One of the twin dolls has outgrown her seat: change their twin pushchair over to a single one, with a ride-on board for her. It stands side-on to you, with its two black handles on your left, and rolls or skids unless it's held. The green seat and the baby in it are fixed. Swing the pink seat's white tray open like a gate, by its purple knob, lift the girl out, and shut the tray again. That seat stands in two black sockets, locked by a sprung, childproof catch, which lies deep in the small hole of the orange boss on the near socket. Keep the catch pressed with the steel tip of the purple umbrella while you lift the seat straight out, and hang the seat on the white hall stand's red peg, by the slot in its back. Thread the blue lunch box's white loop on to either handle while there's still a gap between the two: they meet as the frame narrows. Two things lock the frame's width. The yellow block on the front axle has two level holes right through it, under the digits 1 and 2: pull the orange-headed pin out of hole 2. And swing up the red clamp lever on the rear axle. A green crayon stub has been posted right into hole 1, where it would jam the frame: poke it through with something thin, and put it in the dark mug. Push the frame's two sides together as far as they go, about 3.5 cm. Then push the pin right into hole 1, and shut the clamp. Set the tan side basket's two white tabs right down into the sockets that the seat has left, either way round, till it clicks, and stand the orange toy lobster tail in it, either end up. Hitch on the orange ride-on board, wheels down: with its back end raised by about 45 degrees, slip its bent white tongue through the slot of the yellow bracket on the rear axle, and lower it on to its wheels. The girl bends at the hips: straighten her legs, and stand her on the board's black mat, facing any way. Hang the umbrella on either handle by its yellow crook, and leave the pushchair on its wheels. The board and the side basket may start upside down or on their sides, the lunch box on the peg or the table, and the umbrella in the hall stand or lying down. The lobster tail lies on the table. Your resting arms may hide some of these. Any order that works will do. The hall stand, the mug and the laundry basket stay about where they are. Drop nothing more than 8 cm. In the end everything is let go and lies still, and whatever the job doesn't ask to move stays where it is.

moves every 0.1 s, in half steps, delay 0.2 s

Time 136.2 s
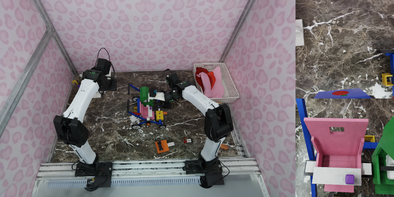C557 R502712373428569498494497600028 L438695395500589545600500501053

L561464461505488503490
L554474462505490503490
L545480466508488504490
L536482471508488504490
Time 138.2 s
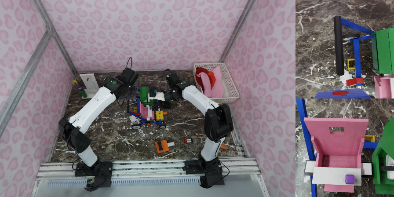C557 R502712373428569498494497600028 L464691381499587549600500502053

L497490505507494502490
L497490505507494502490
L497490505507496502490
L497490505507496502490
L498492504
L500494503
L501496502
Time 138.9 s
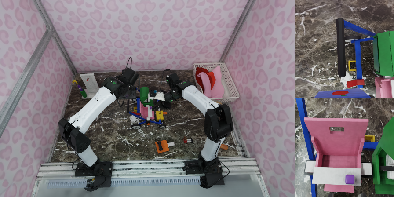C557 R502712373428569498494497600028 L464691381498586551600500504053

L501496502
hold
L501496502
hold
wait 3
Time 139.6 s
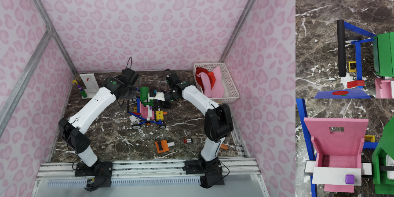C557 R502712373428569498494497600028 L464690381497586551600501504053

hold
hold
R498494491515504496500
R495488484529508495500
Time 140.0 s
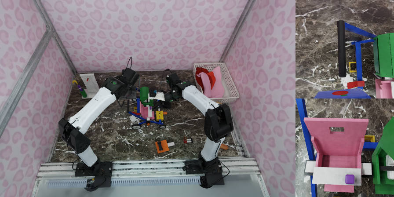C557 R502712373428569498494497600028 L464690381497585552600501504053

R496478480542512492494
R490458488553514493494
R486452498560516495495
R487460503561518492500
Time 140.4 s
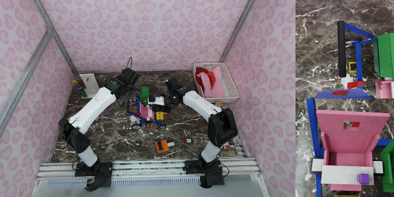C557 R502713367431572505495488599024 L464690382497585552600501505053

R484466503558520492500
R481464505559522494500
R477462506560524495500
R473460504562524497500
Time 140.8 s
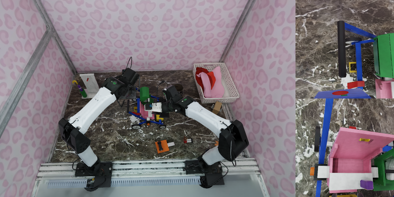C557 R499711362435572526496463593021 L464690382497585552600501505053

R469458507563526498500
R469454507564526500500
R469450507564528500500
R471444505564528503500
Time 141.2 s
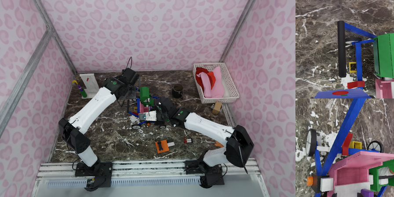C557 R493711356441567545495441581021 L464690382497585552600501505053

R474442506565528504500
R475444504563528505500
R474450503564528503500
R472452500562528501500
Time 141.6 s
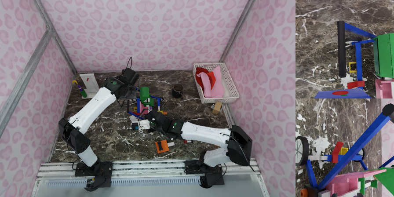C557 R486709351445554564495422562021 L464690382497585552600501505053

R475452497562526501500
R480448498558526505500
R490448503548524508500
R494448505542522510500
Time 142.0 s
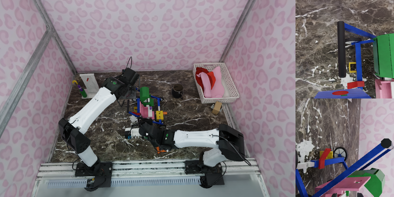C557 R480708348451537579493408539021 L464690382497585552600501505053

R495450504536520510500
R494458499532518508500
R496464498525516508500
R499466498523514510500
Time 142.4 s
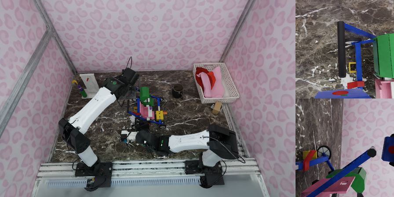C557 R476705346456522587493402521021 L464690382497585552600501505053

R500466497523514510500
R499470496522512508500
R499472496519512508500
R502472496515510509500
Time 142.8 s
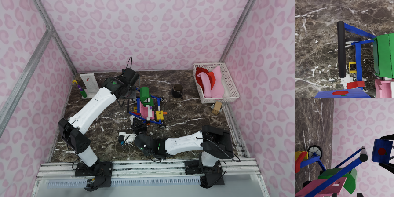C557 R474704345458513590493401511021 L464690382497585552600501505053

R507474499510510510500
R508476501508510509500
R510482502505508509500
R508486501503508507500
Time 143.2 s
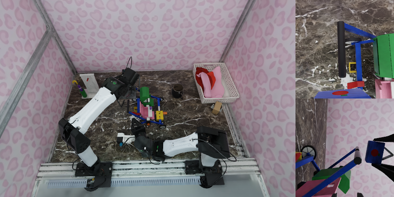C557 R474703345459509591493400507021 L464690382497585552600501505053

R508488501503506507500
R507488499503506507500
R507488499503506507500
R507490499503506507500
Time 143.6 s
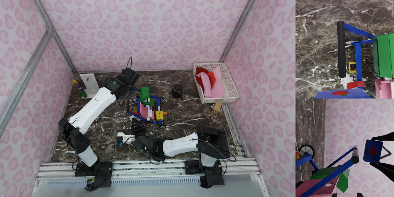C557 R474702345459508591493400506021 L464690382497585552600501505053

R508490501503506507500
R508490501502506506500
R508490501501506507500
R507488499501506507500
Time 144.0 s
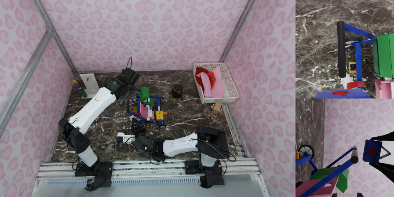C557 R474702345459508591493400505021 L464690382497585552600501505053

R507488499501506507500
R508488501501506507500
R508488501501506507500
R507488499502506509500
R507488499502506509500
R507488499502506509500
R507488499502506509500
R507488499502506509500
R506490501501506507500
R504494502501504504500
R504496502
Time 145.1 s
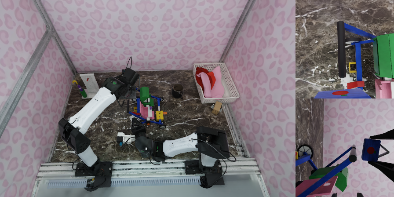C557 R474701345461506592495400505021 L464690382497585552600501505053

hold
hold
hold
L498512501
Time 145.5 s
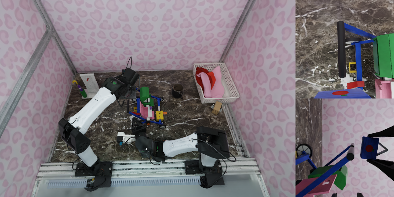C557 R475701345461506592496400505021 L464690382497585552600501505053

L498522501
L500532500499500498490
L499542498
L499542498499502498490
L500540500499502496490
L500538500
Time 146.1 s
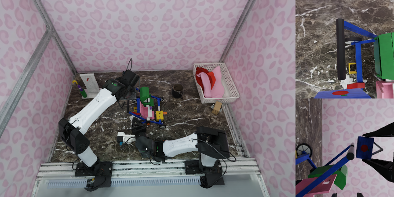C557 R475701345461506592496400505021 L464693382497585552600501505053

L503536503
L500538503502502496490
L500538503
L498530501
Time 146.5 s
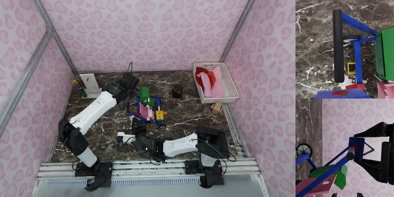C557 R475701345461506592496400505021 L465699382499585553600499504053

L498524504
L497524503500502497490
L494524499
L494524499
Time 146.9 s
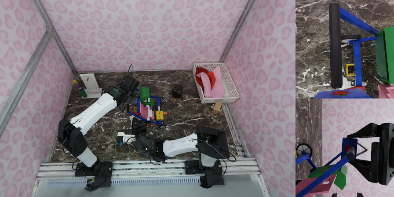C557 R475701345461506592496400505021 L465702382500584554600497503053

L494524499
L494522499
L492522499
L492516499
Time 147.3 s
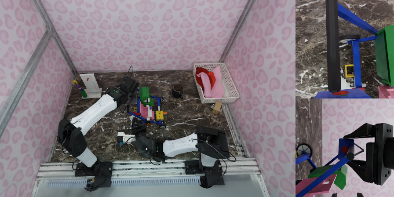C557 R475701345461506592496400505021 L466704382501584554600497503053

L492516496
L492516496
L491516495
L491514495
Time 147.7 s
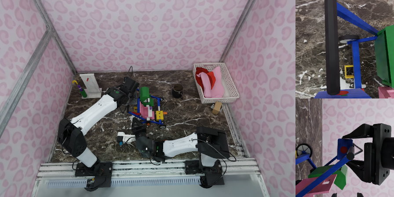C557 R475701345461506592496400505021 L466705382502584554600496503053

L491514495
L491514495
L491514495
L491514495
L492512496
L494508499
L497504500
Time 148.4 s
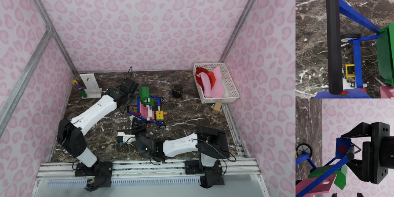C557 R475701345461506592496400505021 L465706382501584554600497503053

hold
hold
hold
hold
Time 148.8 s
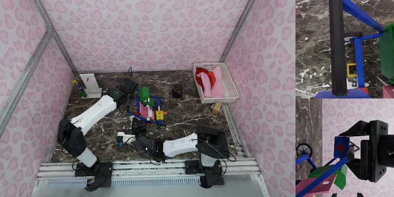C557 R475701345461506592496400505021 L464707382501585553600497503053

L500500503500500497490
L498500504502500496490
L499500506503498495490
L499500506505498496490
L502500509505500496490
L502500512
L500500513
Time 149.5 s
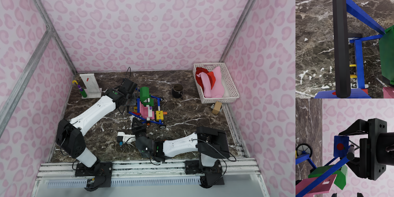C557 R475701345461506592496400505021 L464707382502584554600495503053

L501498514
L503500513
L504500515
L505500516
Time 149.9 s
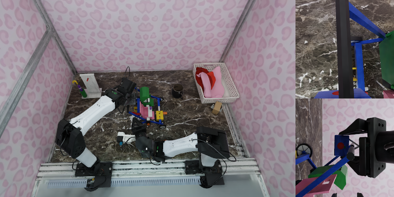C557 R475701345461506592496400505021 L463707384503583555600494503053

L506502521
L508502522
L509500524
L510500522
